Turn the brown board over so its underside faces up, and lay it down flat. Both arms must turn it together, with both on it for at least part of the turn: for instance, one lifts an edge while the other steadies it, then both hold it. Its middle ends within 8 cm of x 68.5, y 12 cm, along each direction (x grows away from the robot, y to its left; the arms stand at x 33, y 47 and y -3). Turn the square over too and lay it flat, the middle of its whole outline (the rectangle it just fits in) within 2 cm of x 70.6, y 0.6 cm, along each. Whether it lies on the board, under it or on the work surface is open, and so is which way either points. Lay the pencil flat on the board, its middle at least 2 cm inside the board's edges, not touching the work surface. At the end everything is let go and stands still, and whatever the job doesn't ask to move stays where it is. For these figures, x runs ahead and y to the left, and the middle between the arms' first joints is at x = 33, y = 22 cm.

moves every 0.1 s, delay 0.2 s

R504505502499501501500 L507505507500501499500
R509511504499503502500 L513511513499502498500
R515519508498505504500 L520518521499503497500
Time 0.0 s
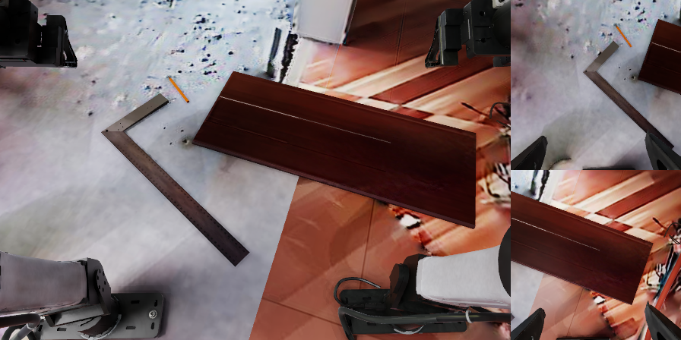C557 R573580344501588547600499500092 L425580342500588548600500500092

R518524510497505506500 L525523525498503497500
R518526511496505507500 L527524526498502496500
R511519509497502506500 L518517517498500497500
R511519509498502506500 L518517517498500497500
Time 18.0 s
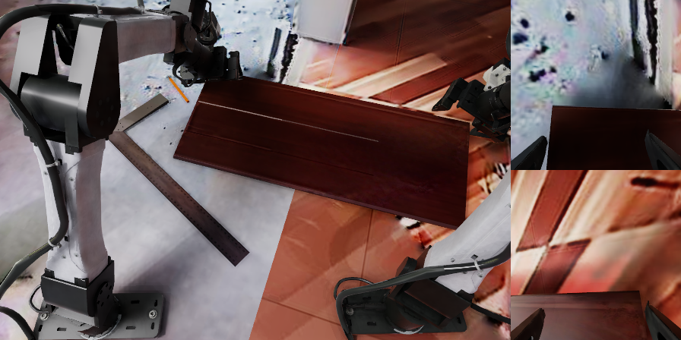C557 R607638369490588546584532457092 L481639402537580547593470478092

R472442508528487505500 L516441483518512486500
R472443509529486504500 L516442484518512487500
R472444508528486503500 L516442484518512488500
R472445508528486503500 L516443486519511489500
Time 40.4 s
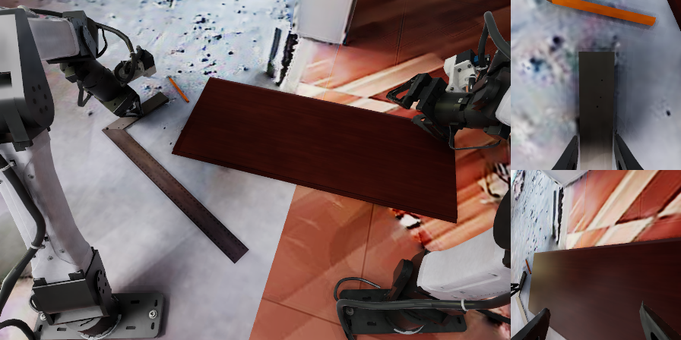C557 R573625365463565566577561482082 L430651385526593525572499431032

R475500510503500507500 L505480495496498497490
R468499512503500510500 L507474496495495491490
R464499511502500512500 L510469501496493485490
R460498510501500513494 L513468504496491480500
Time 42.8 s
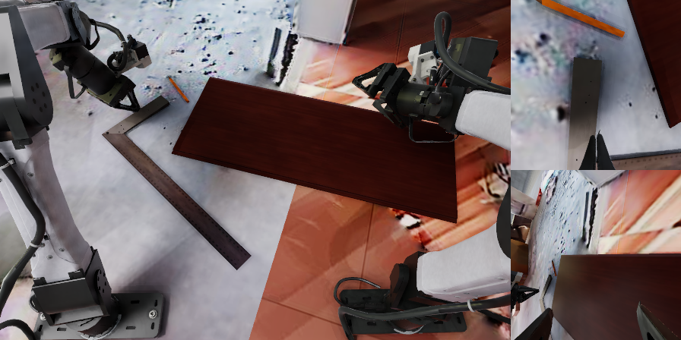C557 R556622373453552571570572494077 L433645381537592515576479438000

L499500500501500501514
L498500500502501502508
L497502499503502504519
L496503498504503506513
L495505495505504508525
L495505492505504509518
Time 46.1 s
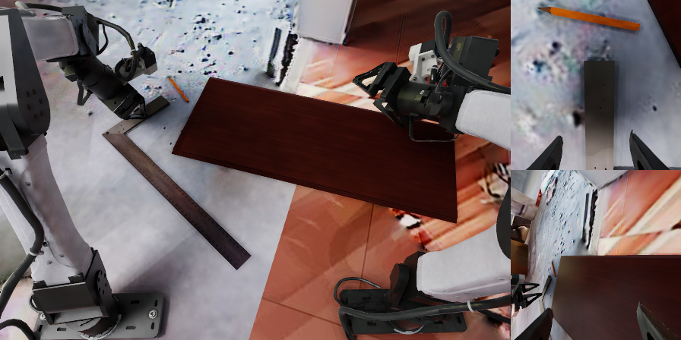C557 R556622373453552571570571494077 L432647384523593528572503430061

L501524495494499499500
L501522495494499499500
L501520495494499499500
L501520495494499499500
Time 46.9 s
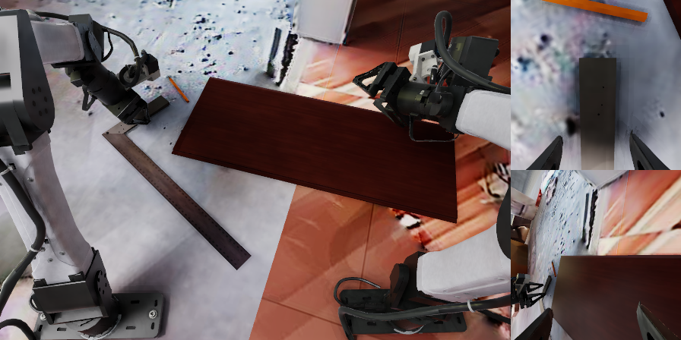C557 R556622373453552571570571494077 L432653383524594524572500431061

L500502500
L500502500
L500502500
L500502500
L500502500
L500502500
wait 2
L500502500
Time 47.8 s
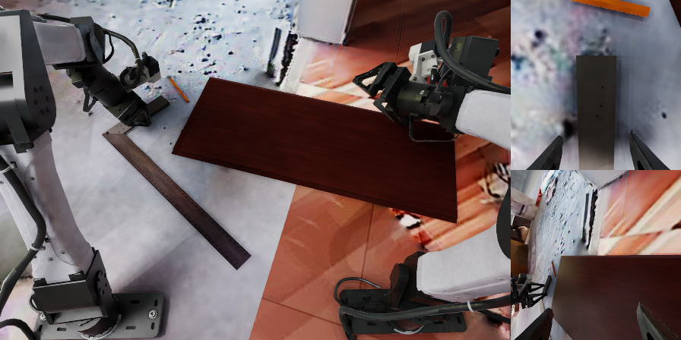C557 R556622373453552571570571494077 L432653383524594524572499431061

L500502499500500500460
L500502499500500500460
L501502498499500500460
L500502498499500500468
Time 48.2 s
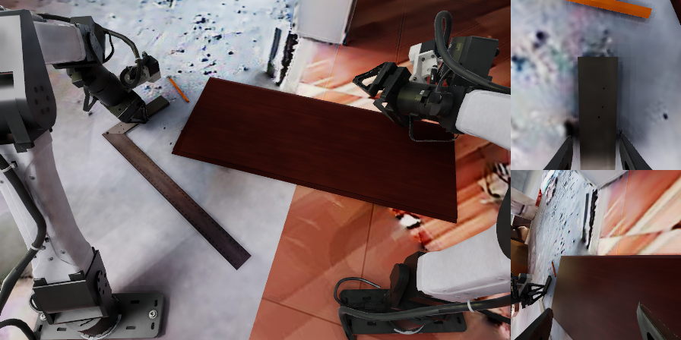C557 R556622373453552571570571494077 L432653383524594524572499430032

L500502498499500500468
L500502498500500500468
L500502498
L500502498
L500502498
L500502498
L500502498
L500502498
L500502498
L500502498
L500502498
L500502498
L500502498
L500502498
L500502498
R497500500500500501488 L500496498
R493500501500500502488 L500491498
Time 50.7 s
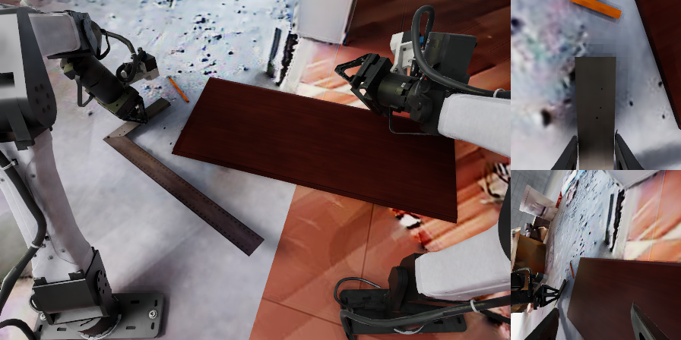C557 R542616376444539573561579505065 L435648378537592511575478437033

R466511487492496515500 L515455512500488474490
R467511486491496515500 L515454511500488474490
R468511485490495515500 L515453511500487473490
R468513483490495514500 L514453511500487473490
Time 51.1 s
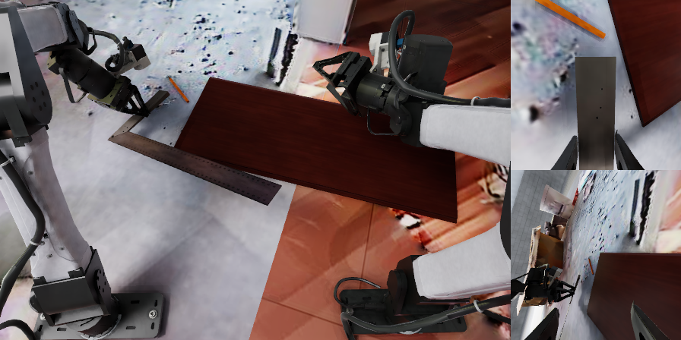C557 R530612374435530570550586509065 L438643377555583508574457449033

R469513482490495514500 L515452509499487473490
R470515481489494513500 L516451509499487473490
R472515481488494513500 L523450505499487473490
R473515480488494513500 L529450501498487472490
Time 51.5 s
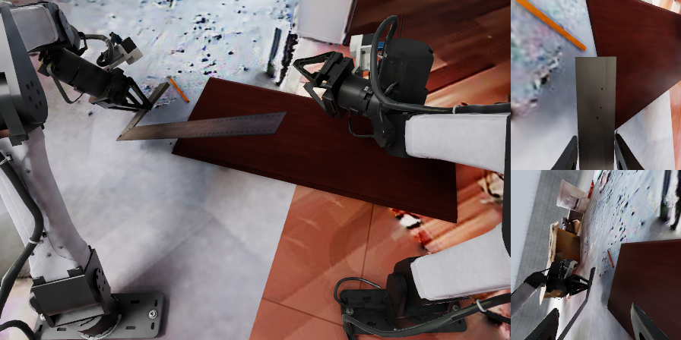C557 R519609371427521565537592512065 L442637375570571510568438461033

R474516478487493512500 L535449493496487472490
R475516478487493511500 L539443490497487472490
R476515477487493511500 L543434490499487472490
R485518483488495507500 L534436494501491477490
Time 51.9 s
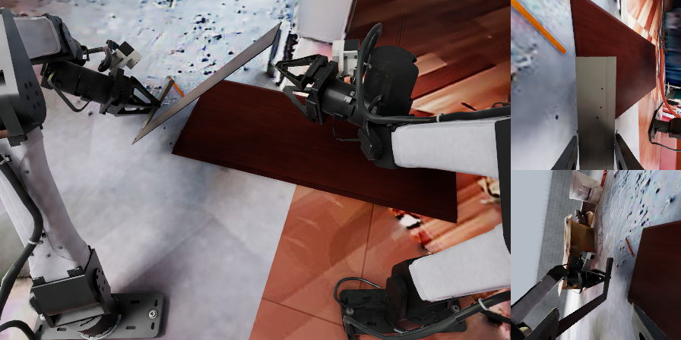C557 R510606365420513559525596511065 L449636373582556514557421477033

R485518483488495507500 L534438490497491476490
R484515481489494508500 L535441488497491475490
R479515477489492509500 L541440481493491472490
R481516476487492508500 L543436476489491469490
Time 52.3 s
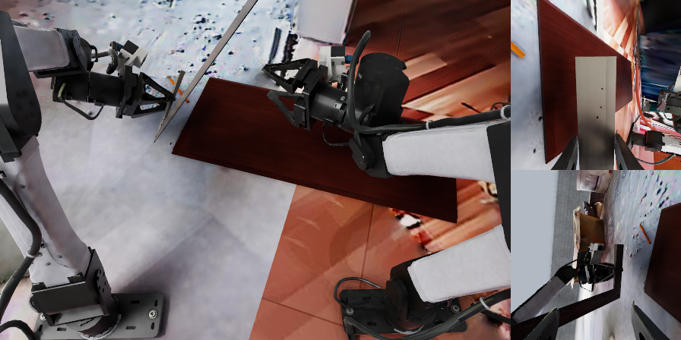C557 R504604360416507553515598510065 L459630372588542524546413481033

R483517477487493507500 L540438473484493469490
R488517482488494505500 L530449472478497473490
R492517486489496504500 L525458474476499477490
R494518489490497502500 L521464478479499481490
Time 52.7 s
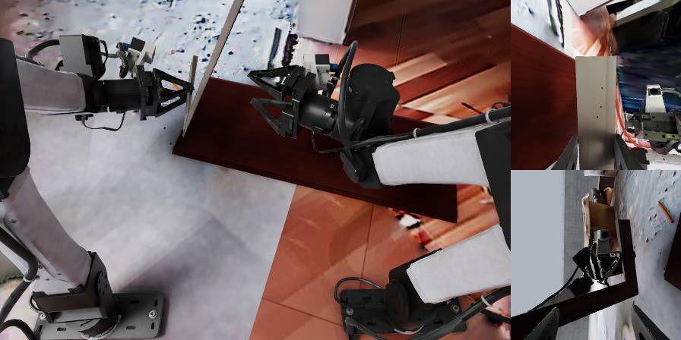C557 R498603354411501546505600507065 L471620369592520534528406481033

R495518489491497501500 L519464482485499484490
R496518491492497501500 L516466486489499487490
R498518492493498501500 L512468491492498490490
R499519493493498500500 L507471495495497493490
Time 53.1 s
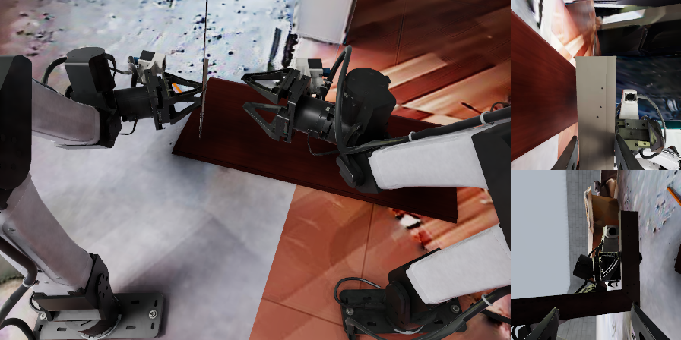C557 R496602352410499544501600504065 L478616363594509533511401496033

R499521493492498499500 L506472497499497495490
R498519493493498499500 L506470498502497495490
R497519492493498499500 L507468497505497495490
R498519492493498499500 L508469497504497495490
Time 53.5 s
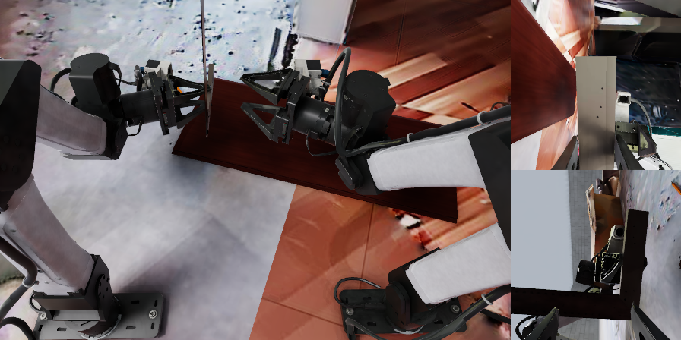C557 R495602351410498543499600503065 L480615362594507534505400506033

R499519493493498499500 L506471498504497495490
R500518495494499499500 L503472500505497496490
R500518495494499499500 L501473501506498498490
R500519495494499498500 L500476501506498499490
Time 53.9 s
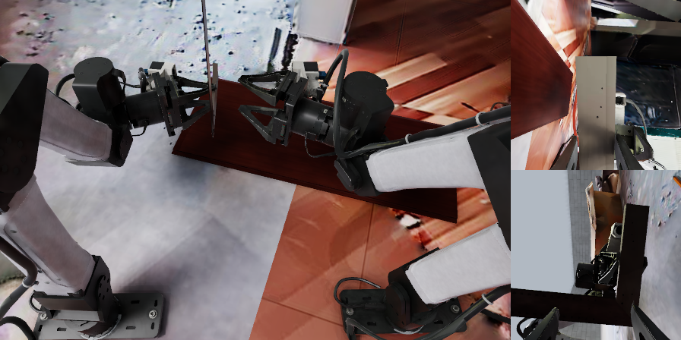C557 R494601350409498542498600502065 L482614361594504535502400508033

R501520495494499498500 L501475501508498499490
R500516497495499499500 L501473501509498499490
R500509498497499499500 L501475500509499499490
R500503499 L500481500507500499490
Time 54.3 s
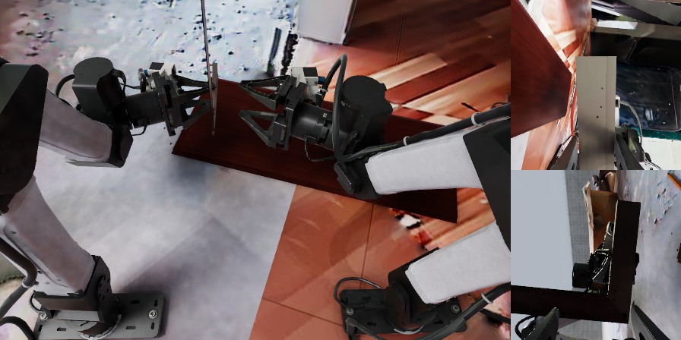C557 R495605349409501542500600498065 L482612361593504536501400508033

L500489501504500499490
L500495502
L500496502
L500496502
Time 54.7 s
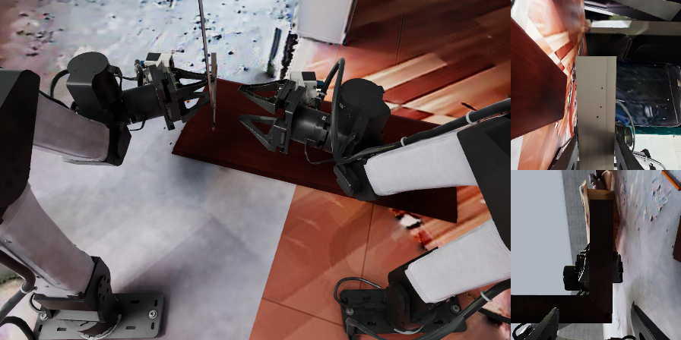C557 R494606349409501541500600497065 L482609361593501536500400503033

L500497502
L500497502
L500497502
L500498501
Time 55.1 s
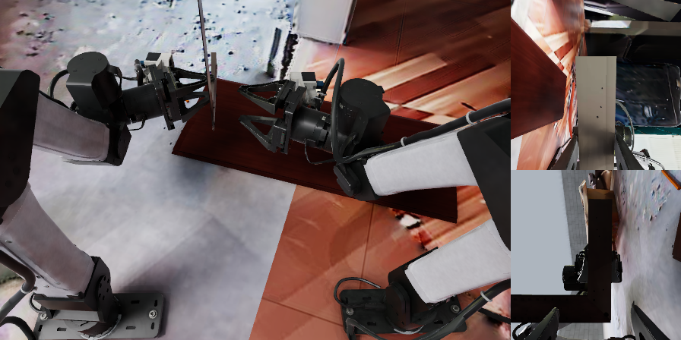C557 R494606349409501541500600497065 L482608361593501536500400503033

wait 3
R496499502
R492499503
R486500507500501500493
R482500511500501500493
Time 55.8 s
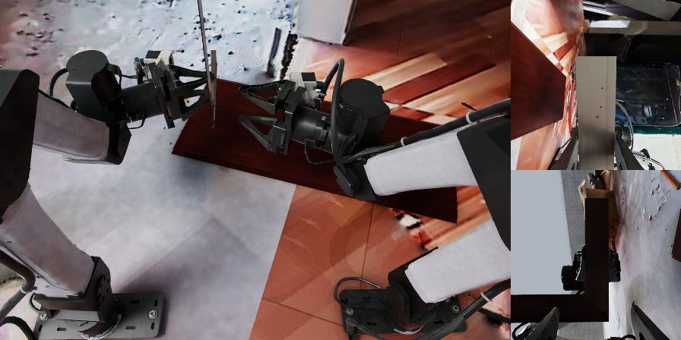C557 R494606349408502540500600496065 L482608361593501536500400502033

R482498515
R487496515501503501500
R489496514501503501495
R490496513501503501495
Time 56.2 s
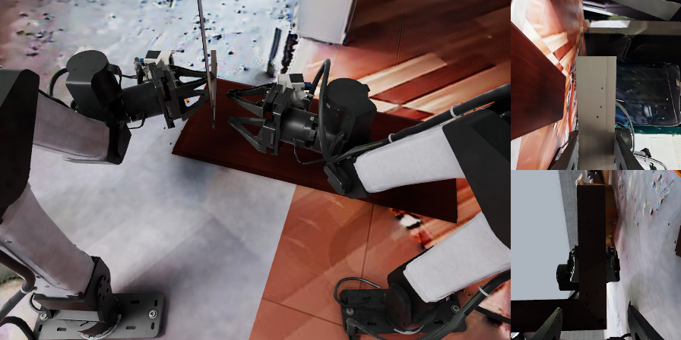C557 R489608349408503538501600495058 L482608361593501536500400502033

R490495513501503501500
R490495513501503501500
R491495512501503501500
R492496512501503501500
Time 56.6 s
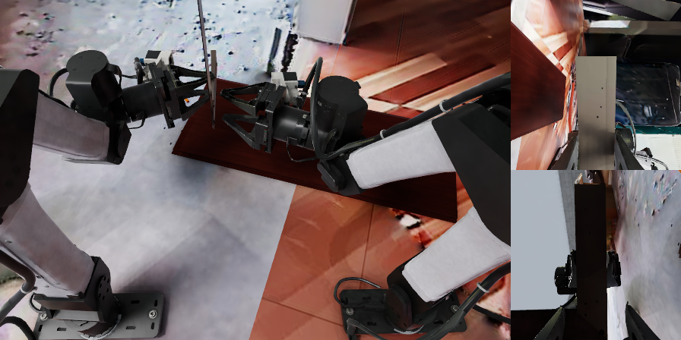C557 R486607350408503538501600495054 L482608361593501536500400502033

R492497512500503501500
R493497511
R495497510
R496497509
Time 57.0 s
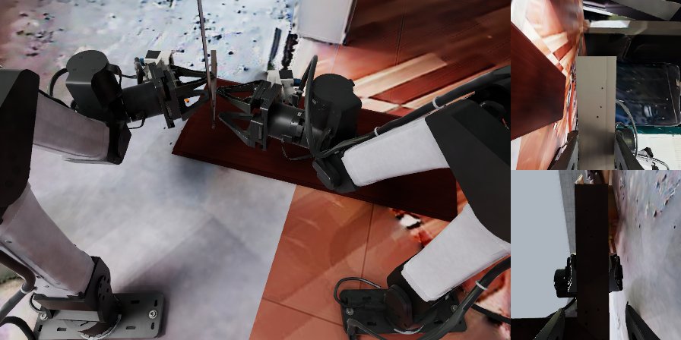C557 R485607351408503539501600495054 L482608361593501536500400502033

R497497509
R497497509
R497497509
R497498507
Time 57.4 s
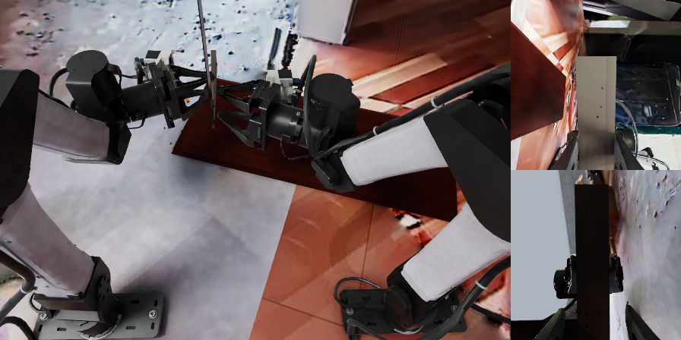C557 R484607352408502539501600496054 L482608361593501536500400502033

R498499504
R499499502
hold
hold
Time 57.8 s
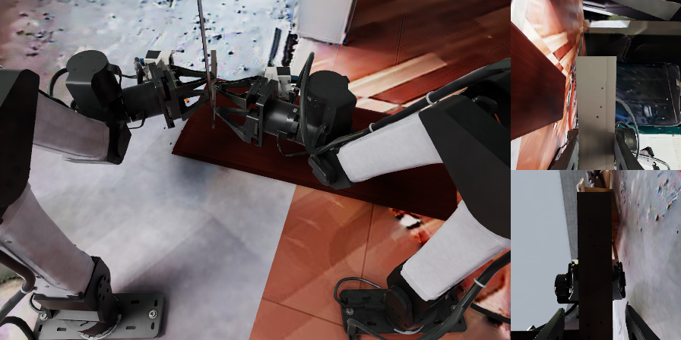C557 R484607353409502541500600495054 L482608361593501536500400502033

R500499500501500500460
R500499500501500500460
R500499500501500500468
R500499499501499500469
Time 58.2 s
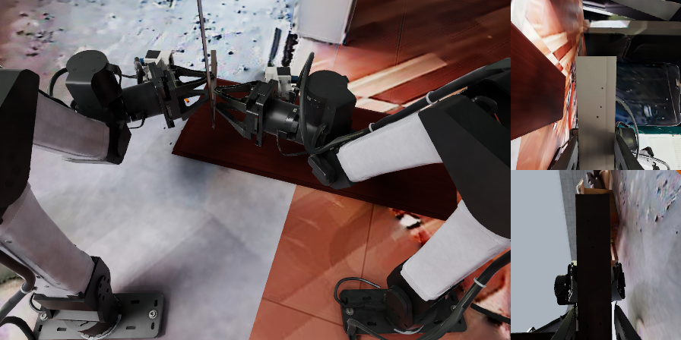C557 R484607354409502541500600495032 L482608361593501536500400502033

R500499499501499500469
R500499499501500500469
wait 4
R500499499501499500514
R500499499501500500514
R500499500500500500512
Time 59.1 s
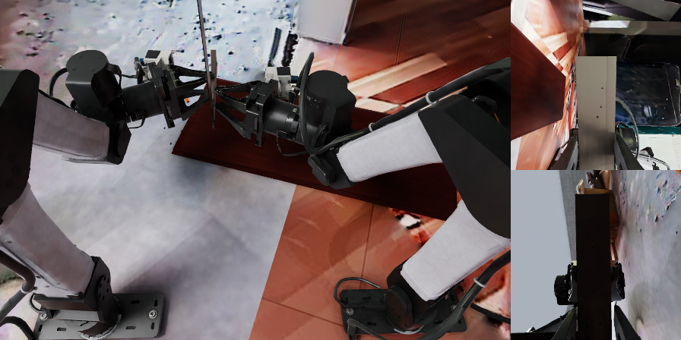C557 R484607354409502541500600495033 L482608361593501536500400502033

hold
hold
hold
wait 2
R499500499
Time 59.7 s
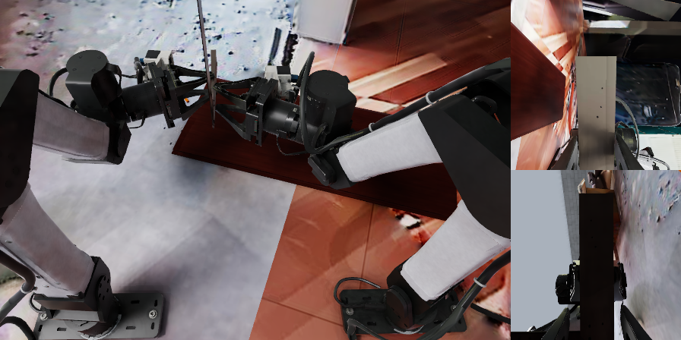C557 R484607354409502541500600496045 L482608361593501536500400502033

R498499498
R496499496
R495499496
R496499497
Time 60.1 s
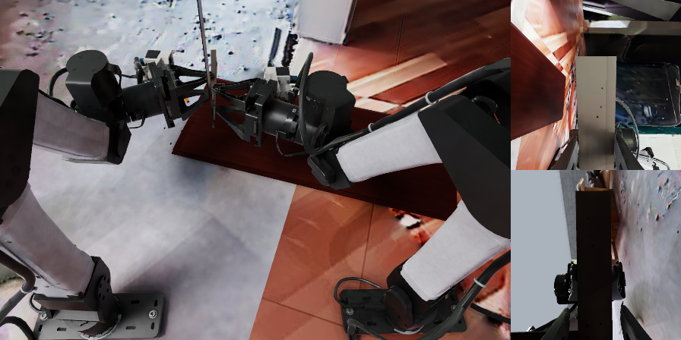C557 R483607353408502540500600495045 L482608361593501536500400502033

R497499498
R498499498
R499499498
R499499497
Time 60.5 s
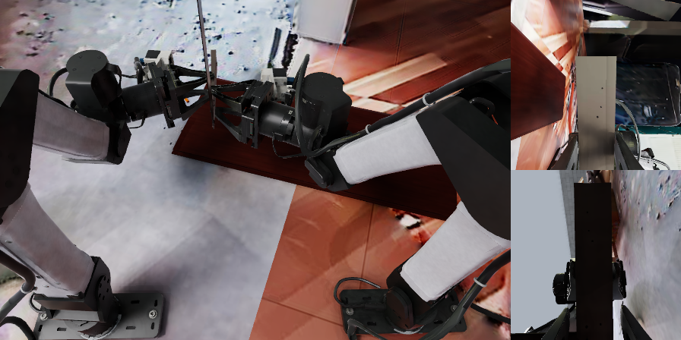C557 R482607353409502541500600495045 L482607361593501536500400502033

R499499497
R499499497
R499499497
R499499497
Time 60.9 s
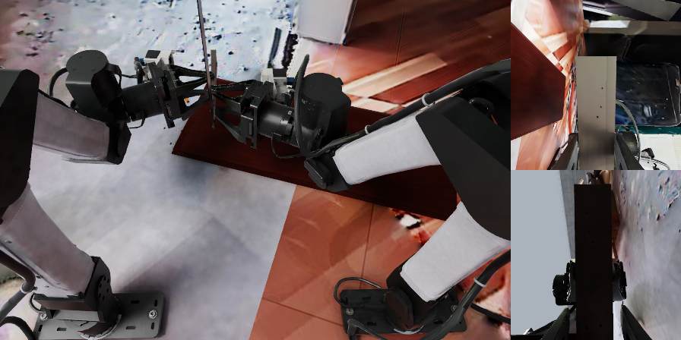C557 R482607353409502542500600495045 L482607361593501536500400502033

R500499498
R500499498
R500499498
hold
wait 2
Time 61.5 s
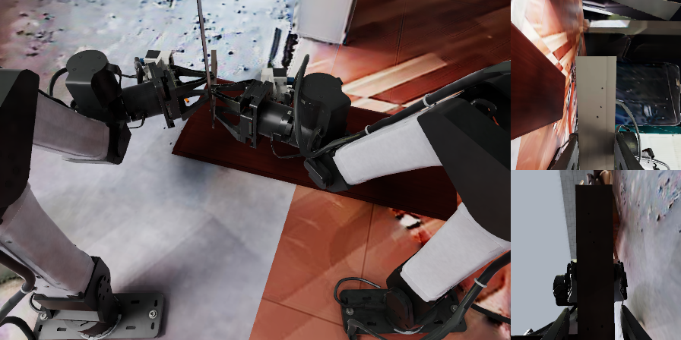C557 R482607353409502542500600495045 L482607361593501536500400502033

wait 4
R500501499500499500460
R500501499500499500460
R500500500501499500468
R500500500501499500468
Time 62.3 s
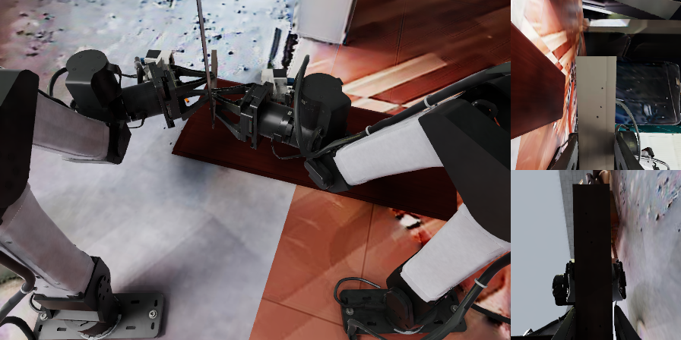C557 R482607352409503542500600495033 L482607361593501536500400502033

R500500500501499500468
hold
hold
hold
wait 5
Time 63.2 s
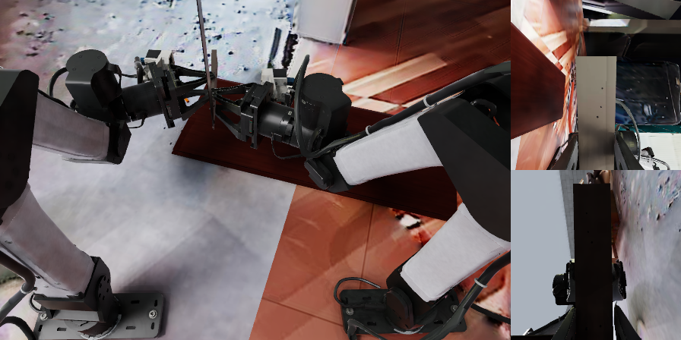C557 R482607352409502542500600495033 L482607361593501536500400502033

hold
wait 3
L500501501500500501534
L500501501500499501534
L500501501500500500527
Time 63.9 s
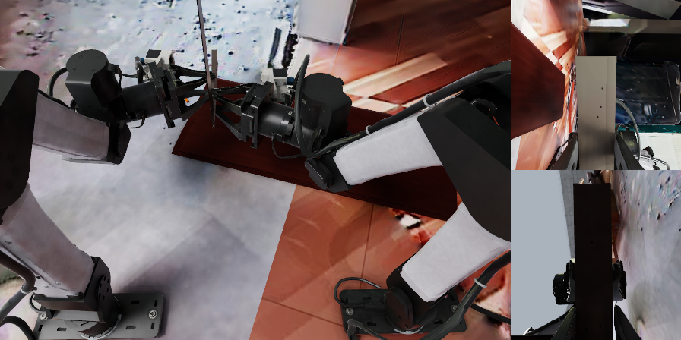C557 R482607352409502541500600496033 L482607361593501536500400502038

R502499504499503501490
R502499505499504501490
R502499505499504501490
R502499505499504501490
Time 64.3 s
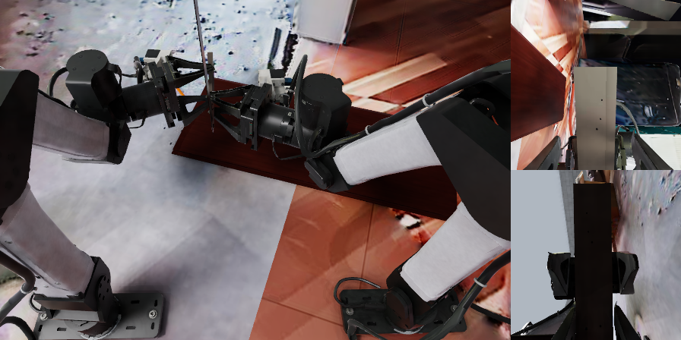C557 R481607351407502538501600496033 L482607361593501537500400501065

R502499504499503501490
R501499503
hold
hold
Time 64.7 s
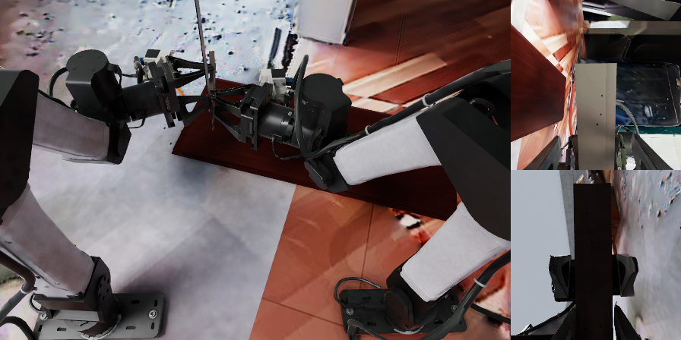C557 R481607352408502540500600496033 L482607361593501537500400501065

L490501496
L480501492
R509503500500500496490 L467503490499500503500
R519506501500500493490 L461505487498499505500
